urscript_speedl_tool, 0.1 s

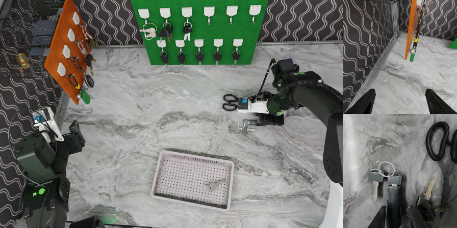R 201 838 393, -34 94 5, 11 -1 99, 31. L -380 651 308, -22 44 87, 97 0 24, 68. Camera 868, -10 89 45, 99 11 0

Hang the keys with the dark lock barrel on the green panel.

speedl(in_tool([-0.008, -0.005, 0.019, 0.03, -0.01, 0.03]), a=5) # right
rq_move(170) # right
speedl(in_tool([0.000, 0.000, 0.000, 0.00, 0.00, 0.00]), a=5) # left
rq_move(65) # left
